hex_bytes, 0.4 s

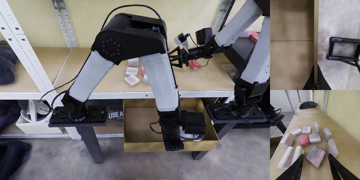R 187 413 630, -92 36 13, 14 0 99, 63. L 169 574 246, 23 97 0, 4 -1 -100, 5. Camera 961, 2 72 70, 100 -2 0

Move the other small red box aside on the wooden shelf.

85E7E795DA9282D70D527800800800800800800FFF
